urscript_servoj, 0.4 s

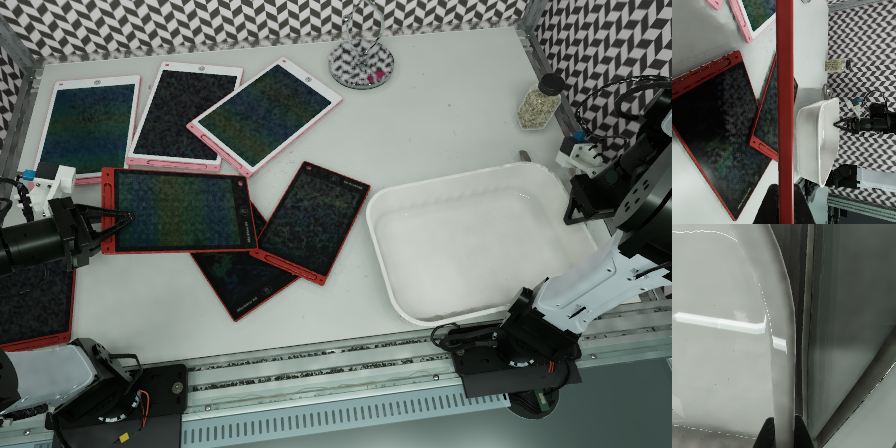R joints -44 92 59 -64 -6 -49, 184 -451 62, -2 17 -99, 9 -98 -17, 8. L joints 31 75 40 -63 66 20, 223 259 148, 42 -82 -40, 1 -43 90, 5. Camera -109 -5 704, 46 -6 -89, -13 -99 0
servoj([-0.7594, 1.5993, 1.0320, -1.1216, -0.1063, -0.8563]) # right
rq_move(232) # right
servoj([0.5493, 1.3041, 0.7066, -1.1056, 1.1440, 0.3513]) # left
rq_move(241) # left

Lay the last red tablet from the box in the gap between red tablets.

servoj([-0.7659, 1.6056, 1.0331, -1.0947, -0.1023, -0.8183]) # right
rq_move(255) # right
servoj([0.8776, 1.5476, 0.7419, -1.4932, 1.0638, 0.9257]) # left
rq_move(255) # left
